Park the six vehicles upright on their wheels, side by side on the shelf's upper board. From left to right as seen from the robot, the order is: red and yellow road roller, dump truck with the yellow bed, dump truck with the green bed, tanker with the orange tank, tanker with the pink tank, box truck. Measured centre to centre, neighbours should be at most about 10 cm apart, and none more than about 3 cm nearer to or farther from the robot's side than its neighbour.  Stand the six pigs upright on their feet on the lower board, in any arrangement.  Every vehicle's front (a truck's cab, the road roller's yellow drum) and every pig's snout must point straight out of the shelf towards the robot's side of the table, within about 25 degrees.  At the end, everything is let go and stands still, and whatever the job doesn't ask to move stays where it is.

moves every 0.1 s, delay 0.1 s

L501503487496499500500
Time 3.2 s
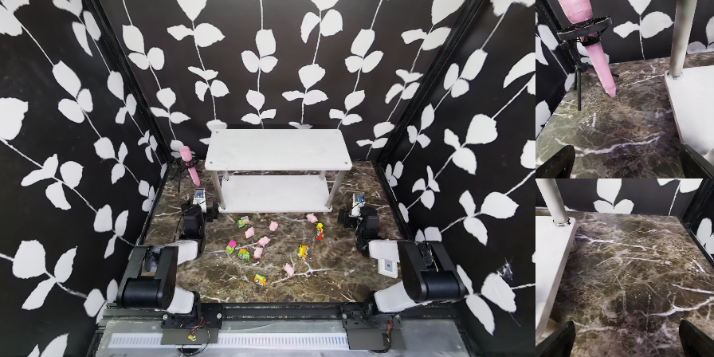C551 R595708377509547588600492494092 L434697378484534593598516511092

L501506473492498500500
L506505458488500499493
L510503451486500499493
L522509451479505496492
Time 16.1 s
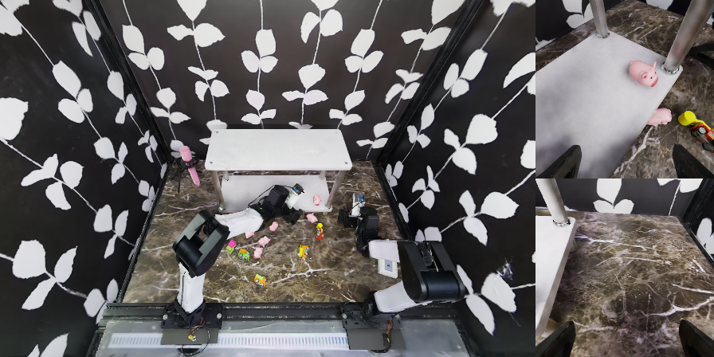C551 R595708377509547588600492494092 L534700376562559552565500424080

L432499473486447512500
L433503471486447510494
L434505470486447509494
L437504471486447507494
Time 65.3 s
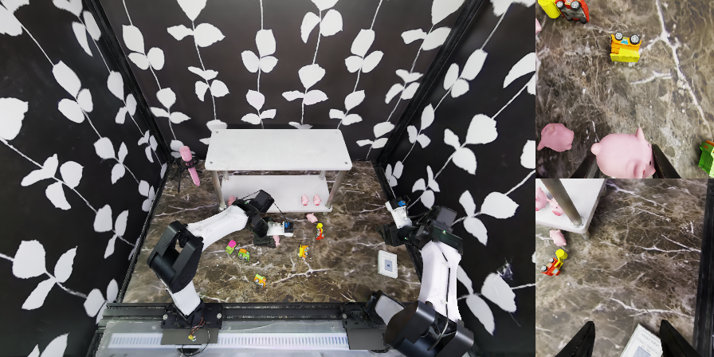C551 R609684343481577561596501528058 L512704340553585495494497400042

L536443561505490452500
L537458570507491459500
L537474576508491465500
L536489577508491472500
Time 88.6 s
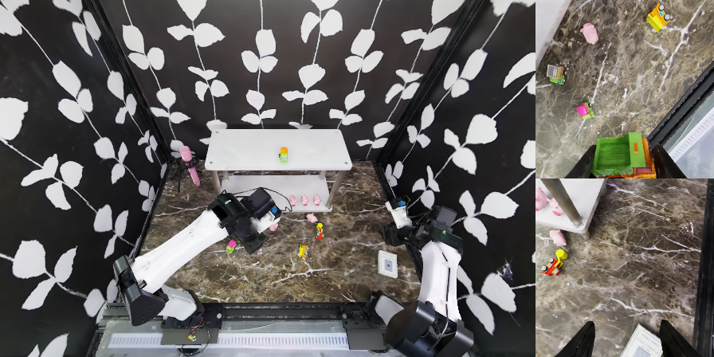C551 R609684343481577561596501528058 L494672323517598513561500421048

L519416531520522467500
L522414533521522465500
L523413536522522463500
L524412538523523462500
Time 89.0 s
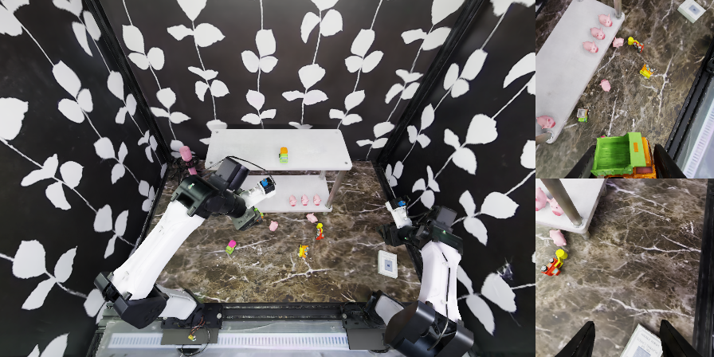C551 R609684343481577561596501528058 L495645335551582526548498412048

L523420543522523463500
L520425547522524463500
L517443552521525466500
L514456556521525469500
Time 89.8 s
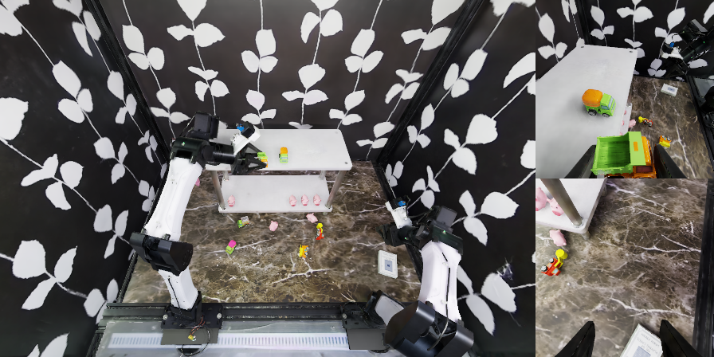C551 R609684343481577561596501528058 L500626370591537519521497402048

L508509529511509492500
L507502516510504495500
L503496506509502497500
L502500502505502498507
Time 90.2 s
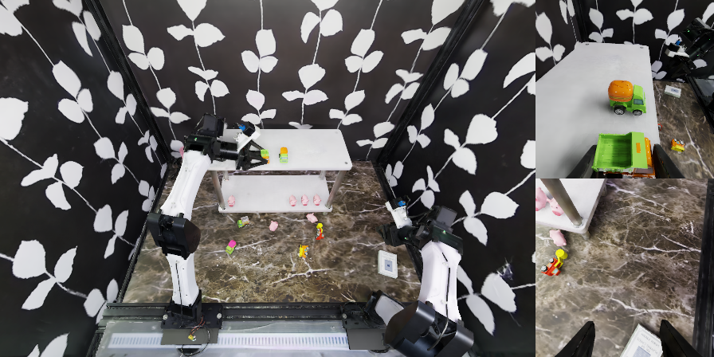C551 R609684343481577561596501528058 L501635383594531512514497401046

L501500500503501499500
hold
hold
hold
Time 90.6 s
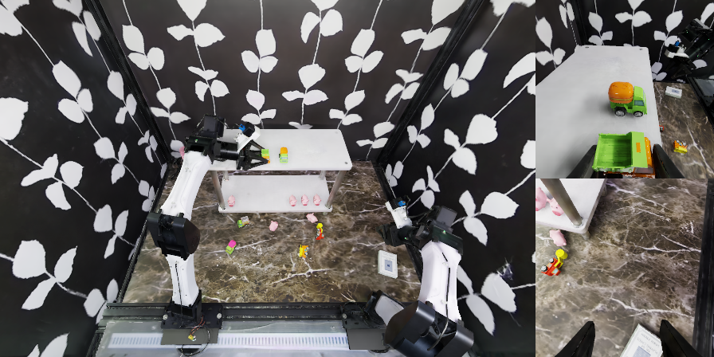C551 R609684343481577561596501528058 L502635383595529512513498401046

hold
R487504511507487499509 L500499501502500500532
R475509522514475499509 L500499501502500500532
R459517528520462502514 L499498501502500500519
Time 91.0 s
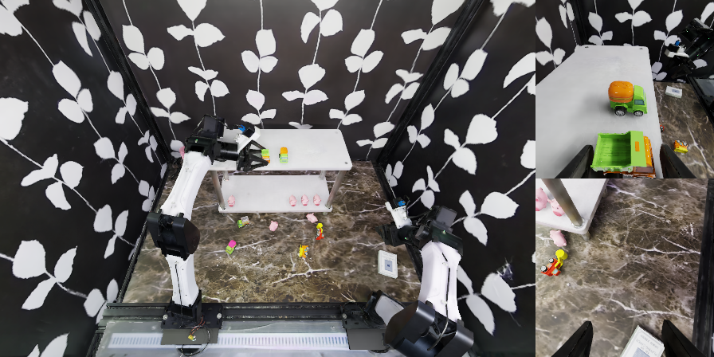C551 R609684343481577561596501529062 L502636383595529512513498401058

R447521531523454504510 L499497500
R441520527525453508514 L493494496498502499500
R438518522527454511510 L487490491496503500500
R438514516525456514510 L481482493497501500500
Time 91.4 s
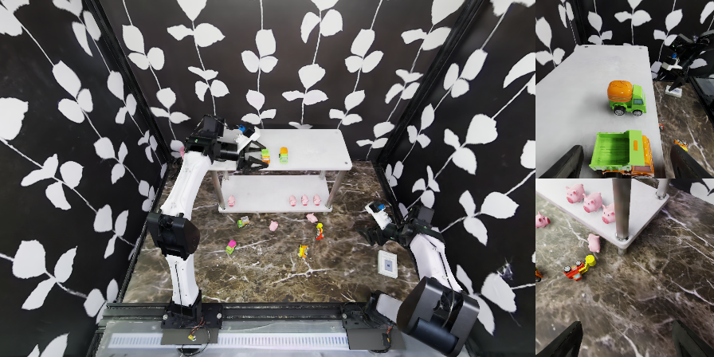C551 R593694351449564557575500567082 L501635383595530511512499401076

R439512512524458516505 L478478495499499499500
R443511507519463517500 L467481499500492500500
R448512503514467517500 L457483503502485501500
R459511504509476514500 L440487498501478502500
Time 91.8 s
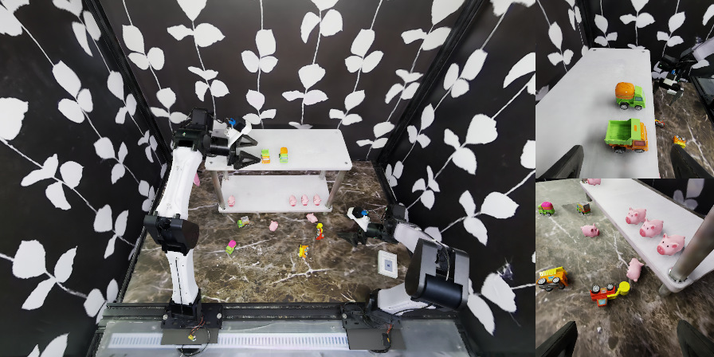C551 R577702354423549541546498589089 L495629383594531515516500401077

R467512506506483511500 L429482489503474503500
R480510501501491506500 L426482480504473504500
R489509498497497503500 L427487476503473506500
R496503498497499502500 L432502470500474507500
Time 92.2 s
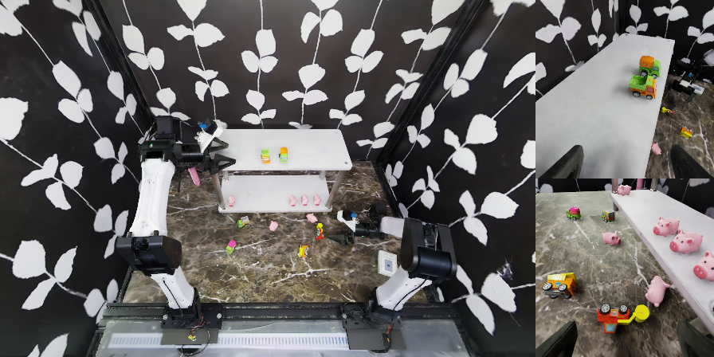C551 R566709355412539526527498596089 L470628378584536541544498410077

R497502498497500502500 L434513467498475508500
R496502496496499502500 L441524460496476510500
R496502496496499502500 L447529456495477511500
R496502496496499502500 L454537458494478513500
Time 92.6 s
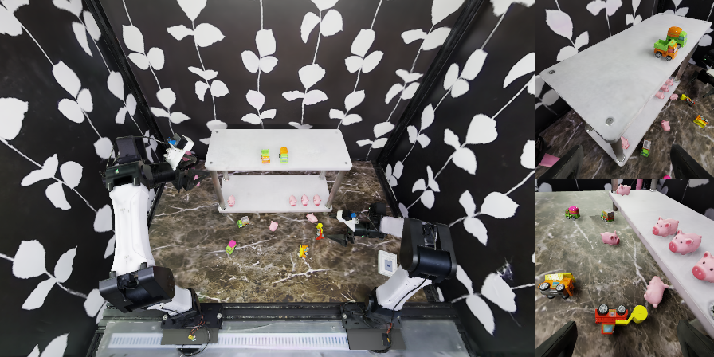C551 R566709355412539526527497596089 L448633366566544561568499427077

R496502496496499502500 L456542462494479514500
R496502496496499502500 L458550469492478513500
R497501497497500502500 L458555474491477512500
R498500498 L460557479490477511500
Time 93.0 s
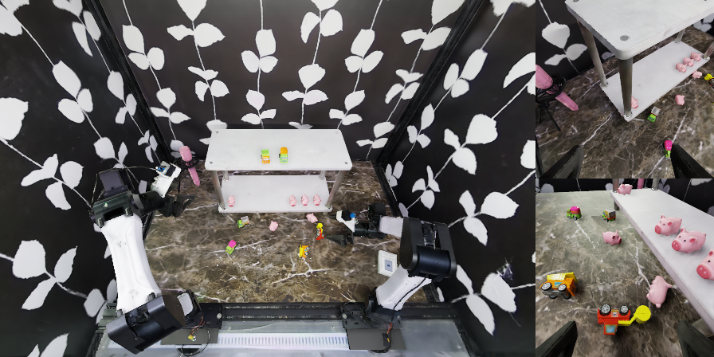C551 R566710355411539525527499596089 L436648352544557569584501446077

L460557482490476511500
L463554486490477510500
L466552489490478509500
L472543493492483507500
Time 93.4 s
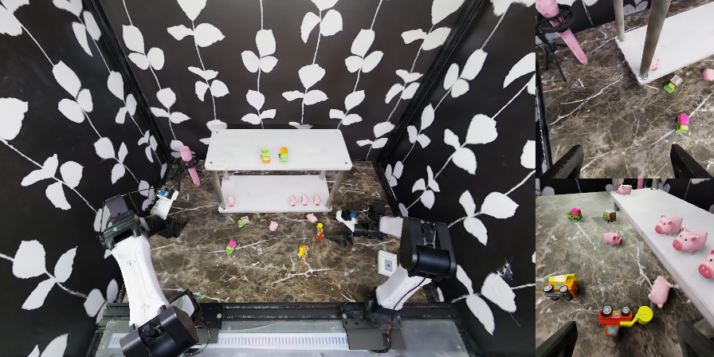C551 R566710354411539525527501596089 L427670343524571567594501465077

L476537496493486505500
L485523498496492502500
L494513499498496500500
L497503502
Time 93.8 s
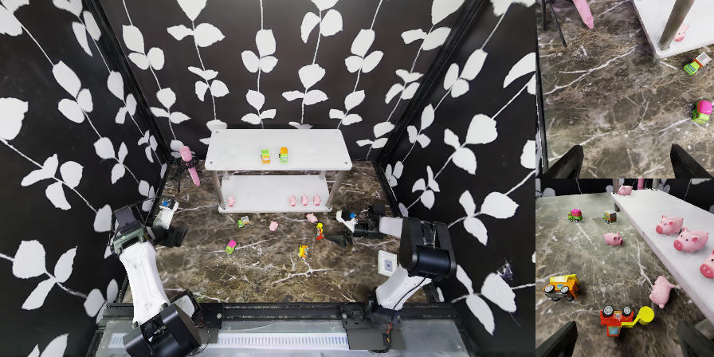C551 R565710354411538525527501596089 L423683340515578561597500475077

L497499503
L497497503
L497497503
L497497503
L497497503
L497497503
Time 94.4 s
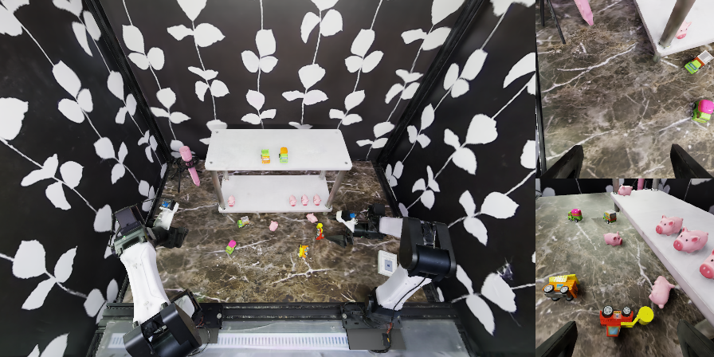C551 R565710354411538525527501596089 L423684340515578560597500476077

L498498502
L498498502
L499498501
hold
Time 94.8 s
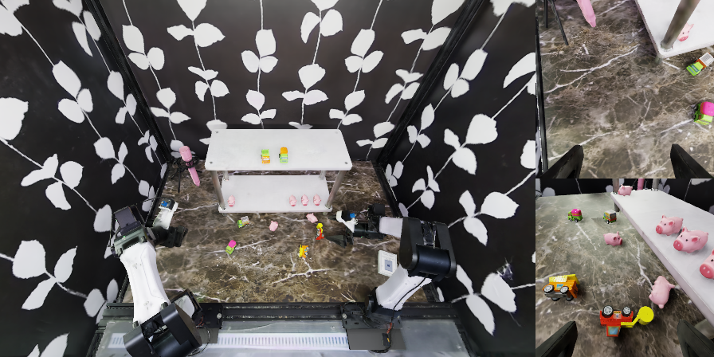C551 R565710354411538525527501596089 L422684340514578561597501476077

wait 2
R497509507502501499500
R493518514504503499500
R489528515503503499500
R487534515502503499500
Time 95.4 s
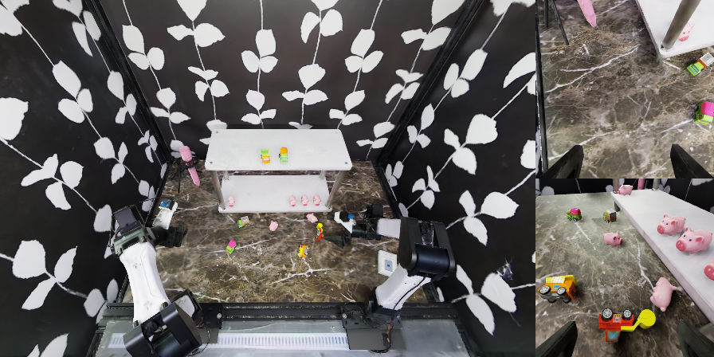C551 R563712354411538525527500596089 L422684340514578561597500477077

R491530513501503498500
R494524510501502498500
R499516508501502498500
R500513505
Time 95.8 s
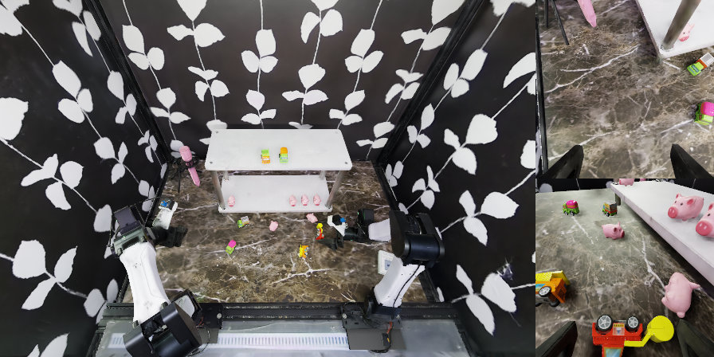C551 R559720355410536524527502596089 L422684340514578561597501477077

R501510503500501497495
R502508502500501497495
R502508503499501497494
R503508503499501497494
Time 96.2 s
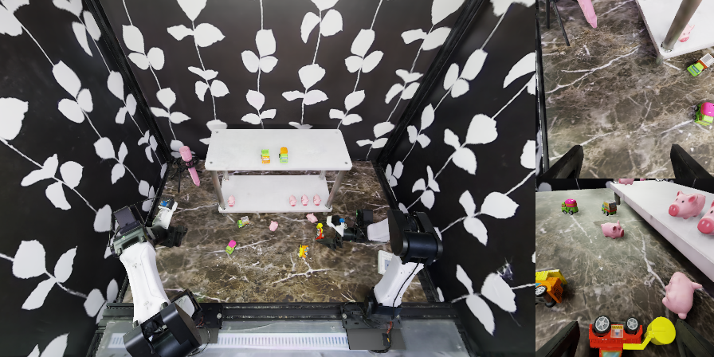C551 R558721355410536525527501596084 L422683340514578561597501477077

R503508503499501497494
R503508503499501497494
R503507503500501497494
R502504504501501498494
